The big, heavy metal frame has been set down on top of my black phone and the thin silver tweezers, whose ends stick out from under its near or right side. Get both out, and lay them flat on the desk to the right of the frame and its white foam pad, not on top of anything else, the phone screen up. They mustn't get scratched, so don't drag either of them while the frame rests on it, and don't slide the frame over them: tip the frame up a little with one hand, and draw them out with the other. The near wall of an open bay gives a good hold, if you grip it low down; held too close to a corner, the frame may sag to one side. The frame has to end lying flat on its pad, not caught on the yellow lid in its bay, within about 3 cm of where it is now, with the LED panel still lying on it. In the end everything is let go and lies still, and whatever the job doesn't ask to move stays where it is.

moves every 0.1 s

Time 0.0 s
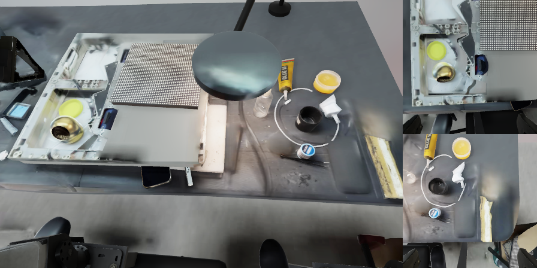C561 R594561302504588548600500492093 L419562318505588547600500490093

R492503500500499500460 L499503499500496499471
R483506499500498500460 L499507498500493497471
R462515498500496499462 L497516496500483493484
R446520497501496499482 L495521494501474491500
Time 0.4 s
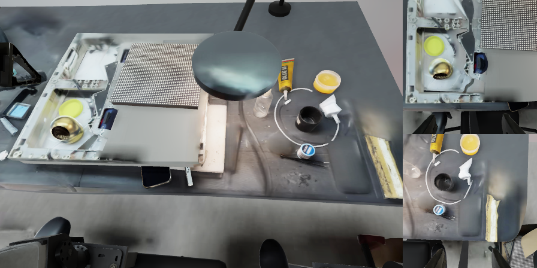C561 R585565302501589546600499499041 L419566317505589545600496498064

R435524496503496499490 L494524493502467488500
R435525498505499500500 L492524495504462487500
R436526499506502500500 L492525497505460486500
R437525501508503500500 L491526498506459486500
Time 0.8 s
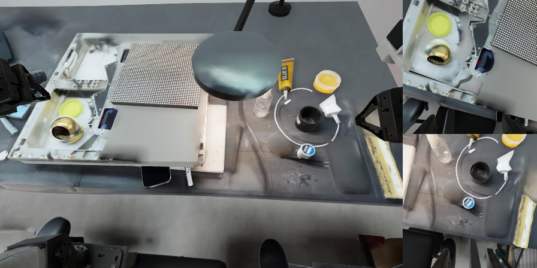C561 R560576297496589545599498513036 L417577313500590544593484533064

R437525502510504501500 L491526498507459486500
R437525502512505502500 L491526498507458487500
R436526502513505503500 L491526498508458487500
R434528503514506503500 L491527498508458487500
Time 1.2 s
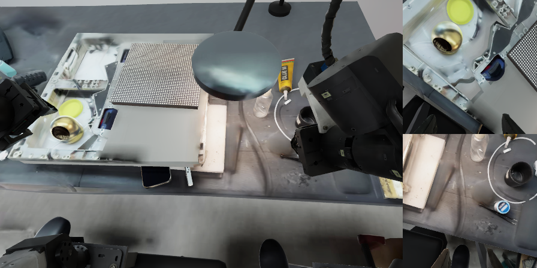C561 R537587293494587550598496520036 L416588310493589545571472565064

R434529503515506504500 L490528497508458486500
R433529503516506505500 L490528497509458486500
R433529503517506507500 L490528498508460487500
R432529503517506508500 L490529497507461488500
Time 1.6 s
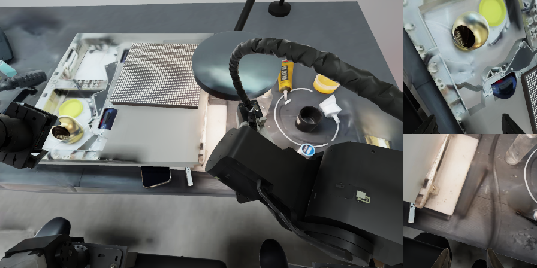C561 R515600290492581558597494522036 L413599307488589545537462585064

R431530503517506509500 L490529499501468492500
R431531503517506509500 L490531500496475494500
R439530504516506510500 L491524502495484497500
R444526505516506511500 L492519501494490499500
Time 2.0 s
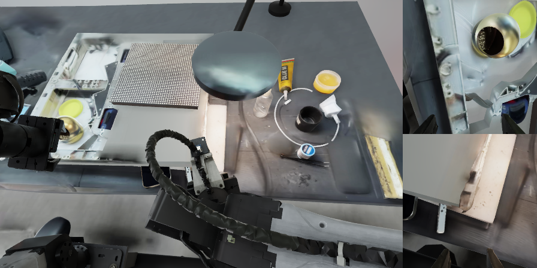C561 R495616287490575566597493522036 L412608307485591538515465592064

R461516508513506511500 L494509499497494501500
R474511509511505510500 L494504499499496501500
R486502510508505508500 L495501498499497502500
R493499508506504505500 L495502497499497502500
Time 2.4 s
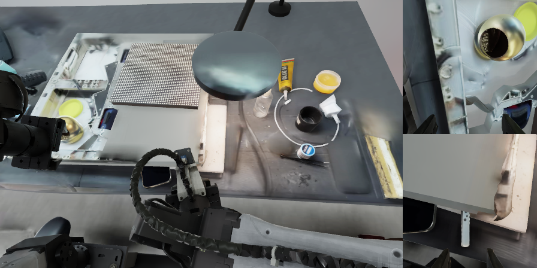C561 R487620288486569571598500520036 L412609308484592536513465593064

R499500505505503502500 L496502497499497502500
R501501504504502500500 L496502497
R503502503503502499500 L497502497
R504502502503502498500 L498502497
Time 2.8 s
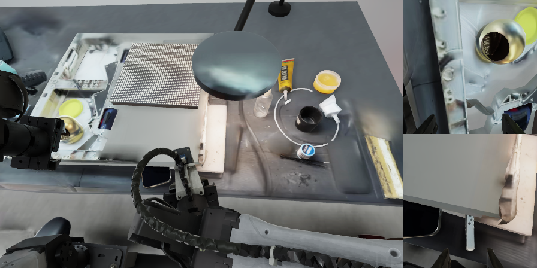C561 R486620289484567572598502519036 L411609308482592536511466593064

R505503502503502498500 L499502498
R504503501502502498500 L500501498
R503502501
hold
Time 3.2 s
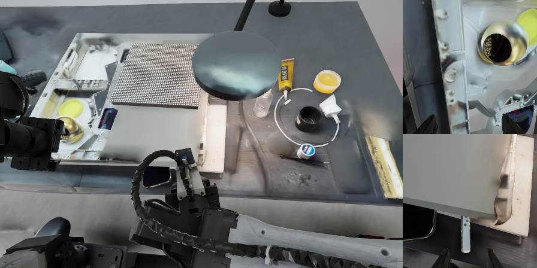C561 R487621289487566574598500518036 L410610307482592535511466593064

hold
hold
hold
R499503500 L499505499497500499500
R498507501 L498511499494500499500
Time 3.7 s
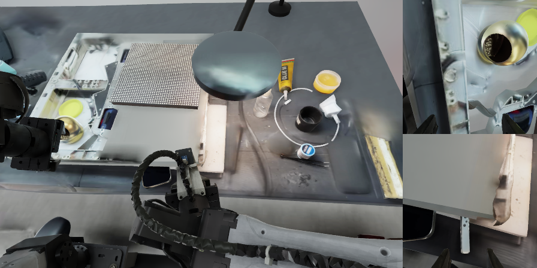C561 R487621290487566574599500517036 L410610307482592535511466593064

R497516504500499500500 L496525499487499498500
R495522506 L493536499482497497500
R495525508500498501500 L492539500480497497500
R494524509 L492536502482497497500
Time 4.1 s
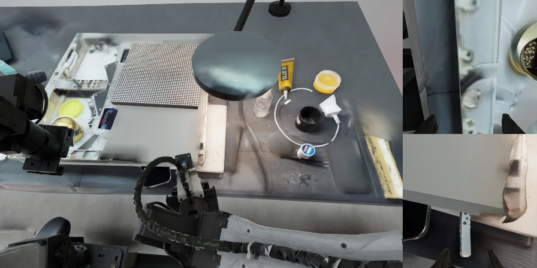C561 R486628290488566574598499518036 L409623305484598512507489599064

R494518509 L493525506487498497482
R494513509500498502500 L493516509491498498482
R495507506500498502500 L496506509497499498490
R496504504 L498500508
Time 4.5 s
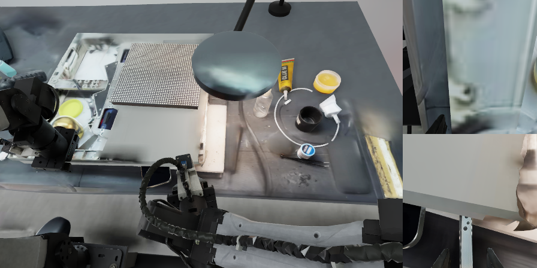C561 R485632292487565575598499518036 L407629305485599501504499600046

R497502502 L499498506
R498502502 L499497506
R499503502 L499497505
R499503502 L500497505
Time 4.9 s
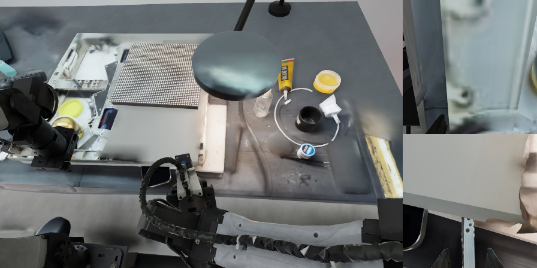C561 R485631292486565575598500518036 L407629306485599502504499600046

R499503501 L500498504
R500503500 L501499502
R500502499
hold
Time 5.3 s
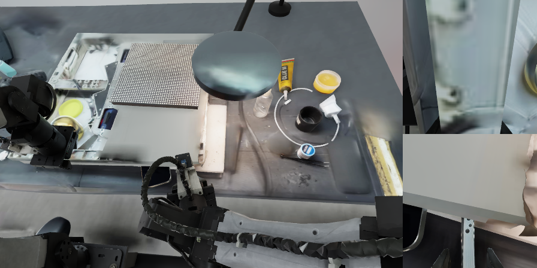C561 R485632292485566574598500519036 L407629307486599503504498600046

hold
hold
hold
L500500499499500500460
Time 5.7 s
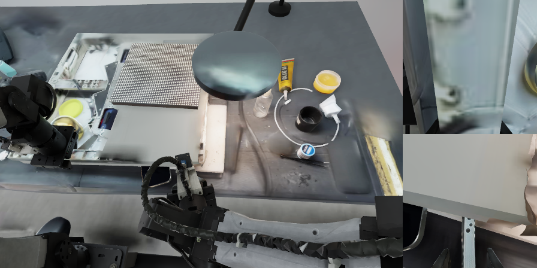C561 R485632292485566574598500520036 L407629307486599503504498600036

L500500499499500501460
L500500499499500501474
L500500500500500501481
L500500500500500501481
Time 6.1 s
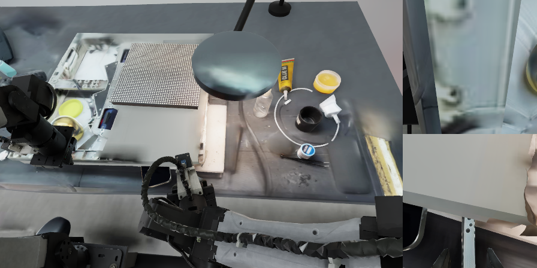C561 R485632292485566574598500520036 L407629307486599502505499600019

L500500500500500501481
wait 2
L499497501
L499493501499499501490
L499486502497499501490
L499480503496499501490
L499474504496499501490
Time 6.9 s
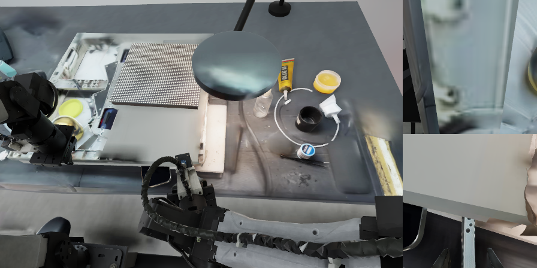C561 R485632292485566574598500520036 L407628307486599498505502600019

L499469505497499501490
R500500500500500500464 L499469504
R500500500500500500464 L500471504499499501490
R500500500500500500486 L500476503
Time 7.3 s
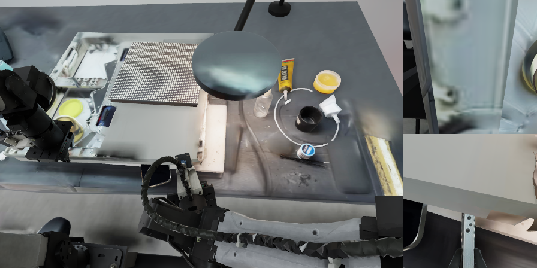C561 R485632292485566574598500520012 L406626307486599494505506600019

R500500500500500500488 L500478503
R500500500500500500488 L500480503
R500500500500500500488 L500480503
L500480503
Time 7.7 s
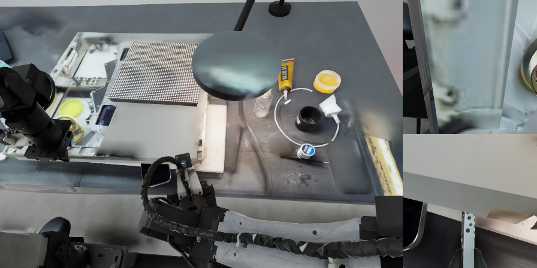C561 R485632292485566574598500520012 L406625307486599494505507600019

L500482503
L500486503
L499490503
L498492503503500501490
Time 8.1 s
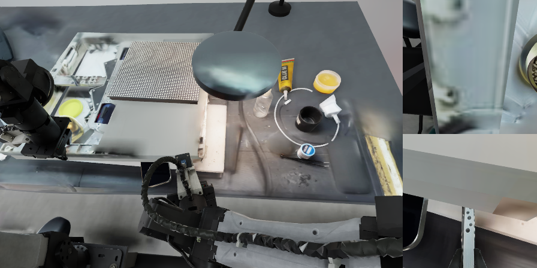C561 R485632292485566574598500520012 L407622307486599492505509599019

L498493503503500501490
L498494503503500501490
L498495503503500501490
L498496504503500501490
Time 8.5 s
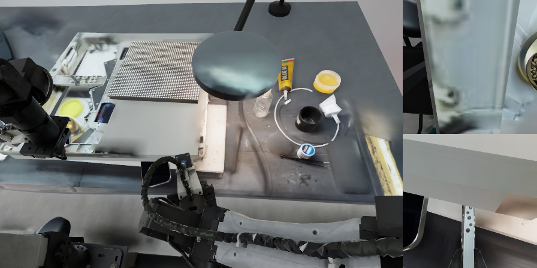C561 R485632292485566574598500520012 L407621307487599492505508600019

L498497504
L498498504
L498498504
L498498504
L498498504
L498498504
L498499504
L498499504
L498499504
L498499503
L499499503
L499500503
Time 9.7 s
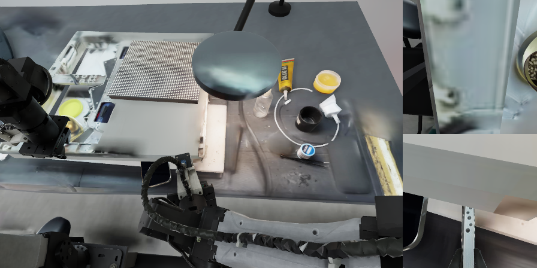C561 R485632292485566574598500520012 L407620307486599493505508600019

L499500503
L500500502
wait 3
R500499498
R500497497
R503495487
R506493478
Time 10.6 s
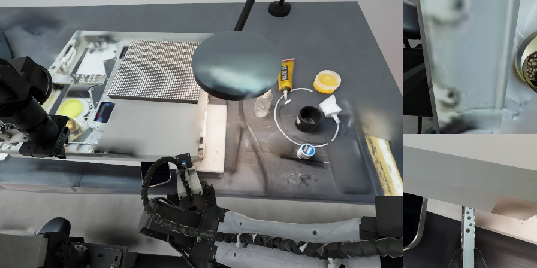C561 R485632292486566574598500519012 L407620308485599493505507600019

R518492465
R526490455
R544490458500503501490
R556490464501506501490
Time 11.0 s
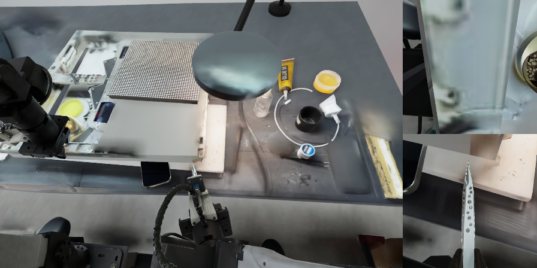C561 R494632278485567572598499521012 L407620308485599493505507600019

R569490482502508502490
R574489496502509502490
R574487513503509504490
R570486524504508505490
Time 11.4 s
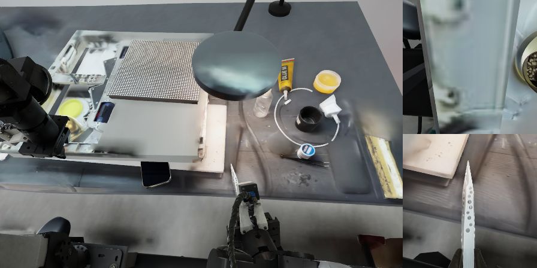C561 R520630276491567573599500513012 L407620308485599493505507600019

R561487533504507506490
R550489536504503507490
R531494533502499505490
R517499528501496503490
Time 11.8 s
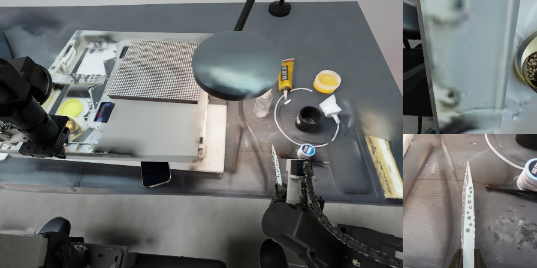C561 R541629288498565576600504500012 L407620308485599493505507600019

R500505517499493499490
R492509510497492497490
R489509504497493497490
R489506503497495498490
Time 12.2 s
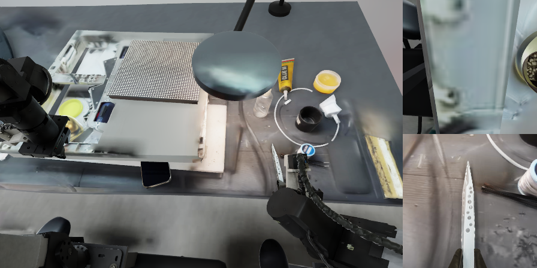C561 R543634290498569573600499504012 L407620308485599493505507600019

R489499504500497501490
R489495505501498502490
R491495503501498503490
R491495503501498502490
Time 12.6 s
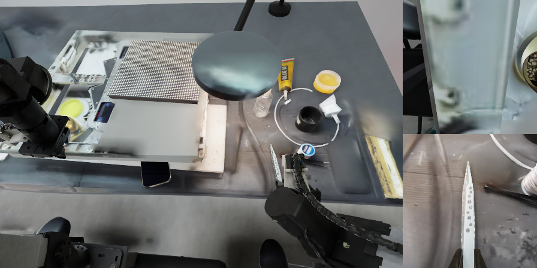C561 R542635290499569572600497504012 L407620308485599493505507600019

R491495503501498502490
R491495503501498502490
R492495503500498502490
R494495503
R496497502
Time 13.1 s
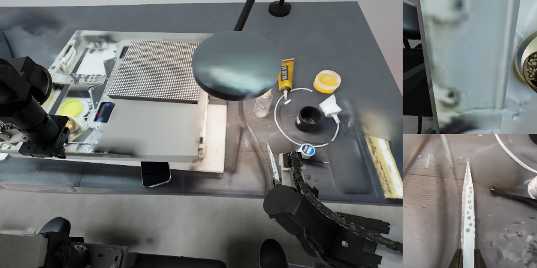C561 R540634291496569572600499506012 L407620308485599493505507600019

R498498501
hold
hold
hold
R500499500501500501524
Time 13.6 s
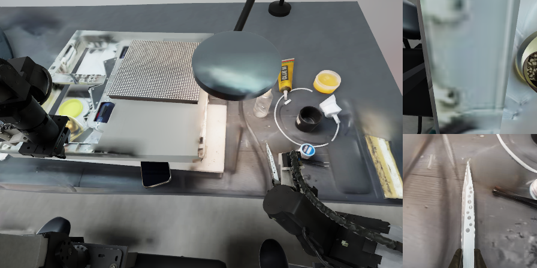C561 R540634291496569572600499507014 L407620307486599493505507600019

R500499500501500501524
R500499500501500501519
hold
R502502499
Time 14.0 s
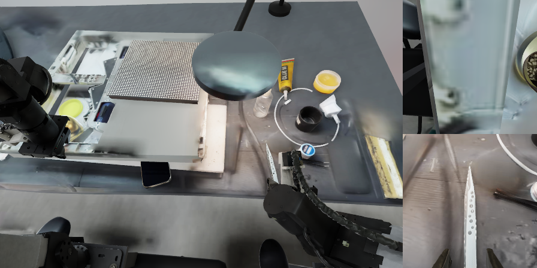C561 R540633291495569573600500507035 L407620307486599493505507600019

R502502499
R503502498
R503502498
R504499492
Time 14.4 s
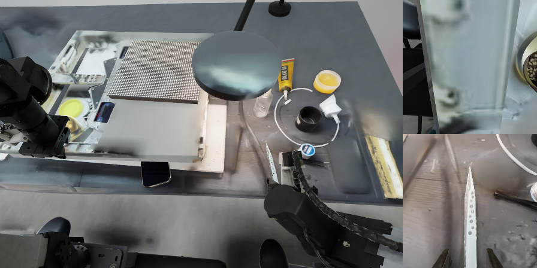C561 R540633291495568573600501507035 L407620307486599493505507600019

R503496487
R495490481499500498500
R489487478498500497500
R469484485498499497500
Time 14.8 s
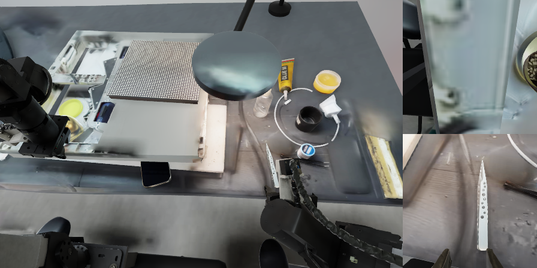C561 R535629285491569572599501512035 L407620307486599493505507600019

R451479494498499498500
R437482500499499498540
R431486502499499497540
R430491503500500497535
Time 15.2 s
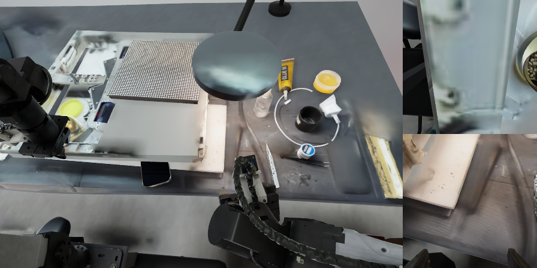C561 R515624285487570570598501517074 L407620307486599493505507600019

R429493504501500498515
R429495505502500498508
R429496505503499498500
R430498507504499498500
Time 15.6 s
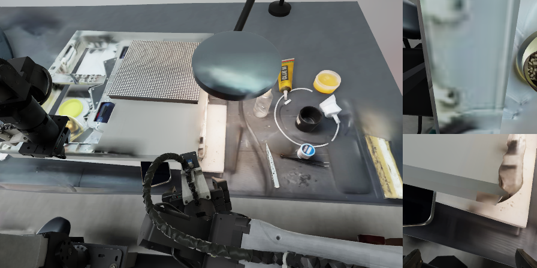C561 R485621287483569570598503522089 L407620307486599493505507600019

R431499508504499498500
R446505508504500498500
R460510506504500497500
R483513503503501496500
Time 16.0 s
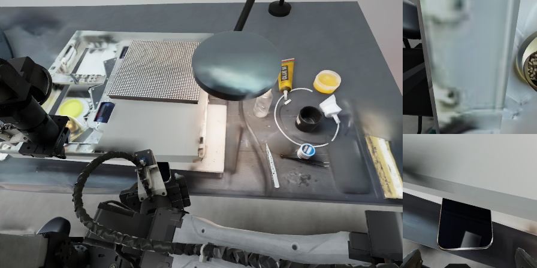C561 R466622289480566572597505523089 L407620307486599493505507600019

R495512501502501495500
R501508500502501496500
R501504500502501497500
R500504500502501497500
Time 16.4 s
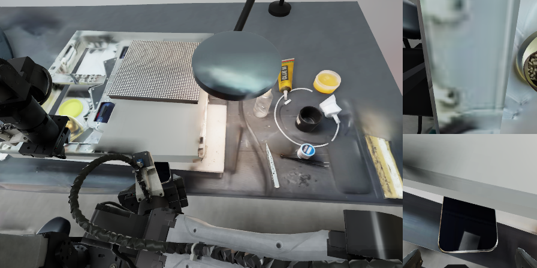C561 R465623289481566572597503523089 L407620307486599493505507600019

R500504500501501497500
R500504500501500497500
R501504499
R501503499
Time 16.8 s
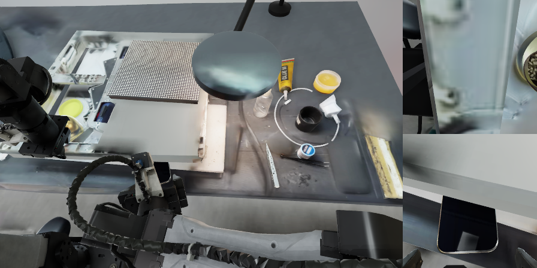C561 R465624289482566573597502523089 L407620307486599493505507600019

hold
hold
hold
hold
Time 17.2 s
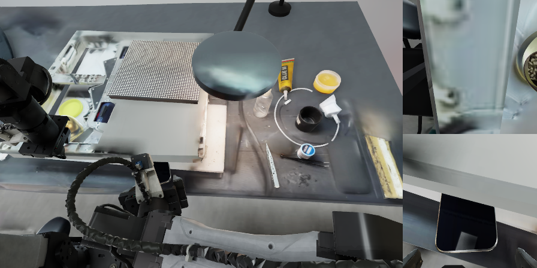C561 R465625289483566573597500523089 L407620307486599493505507600019

hold
R499501504
R498503506
R496509512
R493514517
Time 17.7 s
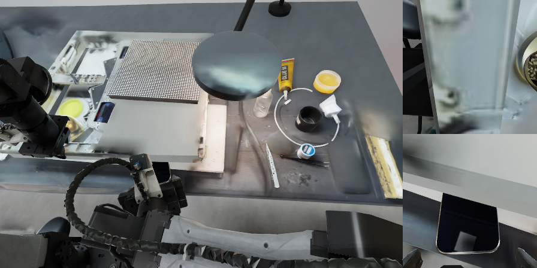C561 R465626290483566573597499524089 L407620307486599493505507600019

R494516518
R494516516
R494511510500500503500
R493507506499500504500
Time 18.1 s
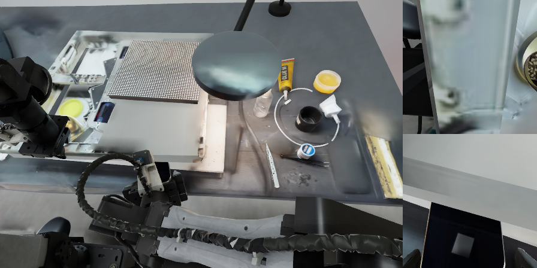C561 R465631294485566574597497523089 L407620307486599493505507600019

R494503504499500504500
R495501503499500504500
R496500503499500503500
R496501503499500503500
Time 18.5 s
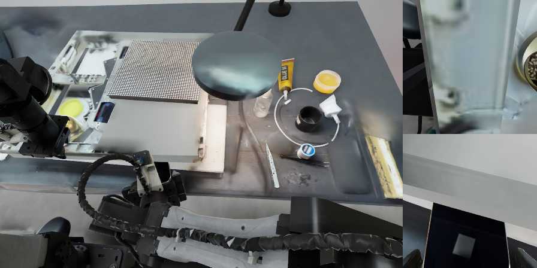C561 R464632294484565574597498523089 L407620307486599493505507600019

R497501503499500503460
R497501502499500502460
R498502502499499502460
R499501502499500501460
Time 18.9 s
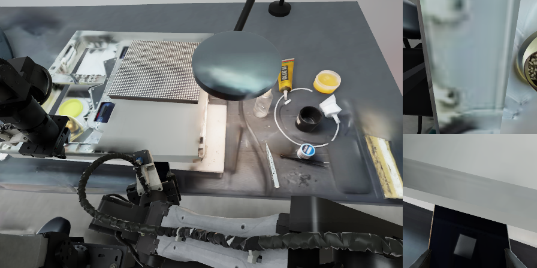C561 R463632295483565574597499523066 L407620307486599493505507600019

R499501501499500501460
R499501500499500501460
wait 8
R500500498
R501499496
R504497487
R506495478
R514494464
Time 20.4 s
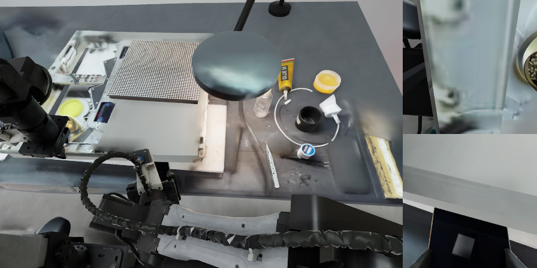C561 R463631294482565574597501522066 L407620307486599493505507600019

R522493450
R533493440499501499490
R542492439500503499490
R555492448500507499490
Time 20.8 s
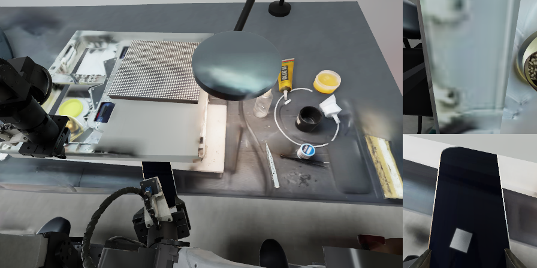C561 R470631276480567572597502525066 L407620307486599493505507600019

R564491456501510499490
R573491471502513499490
R579490482503514498490
R582488499504514499490
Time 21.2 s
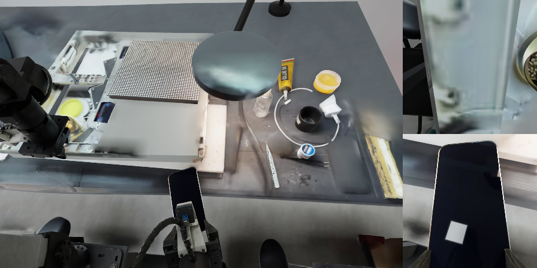C561 R489632265487569571599502517066 L407620307486599493505507600019

R581486511505513499490
R572482529506512501490
R562478542507511504490
R556480560509512503490
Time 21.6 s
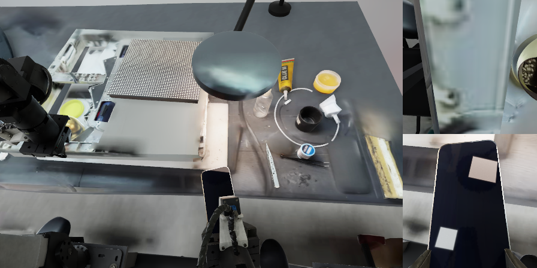C561 R507631268487574566599509509066 L407620309486599495505505600019

R559485574512514498490 L499501498
R548488575513513495490 L499506494498501500490
R531484571515510496490 L499511489498502500490
R517484558514507497490 L500517484497503500490
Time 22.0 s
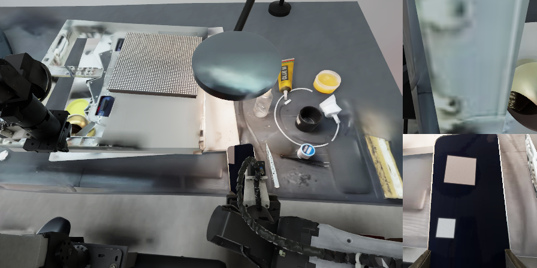C561 R520633285496576565600506499066 L407621313485599502501498600019

R510487549514506496490 L500523480497504500490
R506492536513505495490 L501525477497505500490
R504493530513505495490 L499525477497506501490
R503494525512505497490 L496522480498508503490
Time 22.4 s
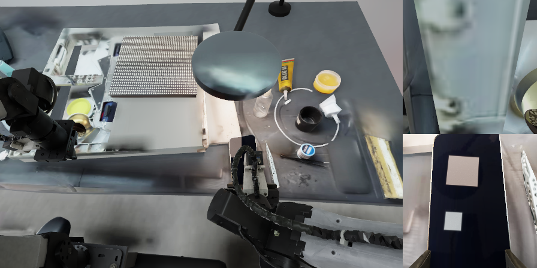C561 R521635289501575566600500499066 L409628310491600504495496600019

R503494523511505499490 L493521485499510505490
R500500500500500500490 L500500500500500500490
R500500500 L500500500500500500490
R500495500 L499493501
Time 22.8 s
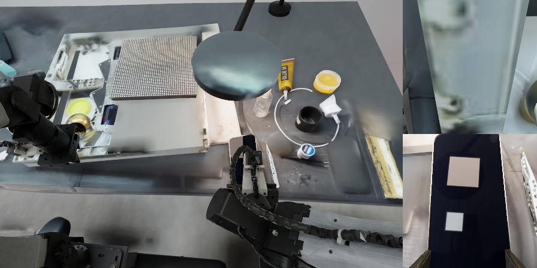C561 R521635290501575566600499499066 L410630309492600504494495600020

R500495500 L499490501
R500495500 L499485501
R500495501 L499481502
R500495501 L499479502
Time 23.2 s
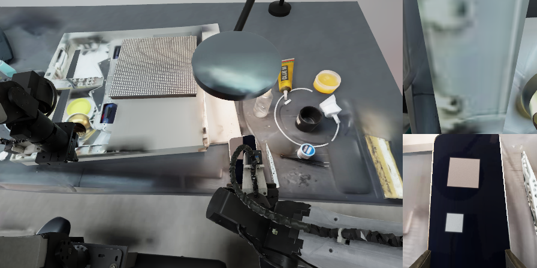C561 R521635290501576565600499499066 L409627309492600503494496600020

R500495501 L499477502
R500495501 L500476502
R500495501 L500475502
R501495501 L501474503
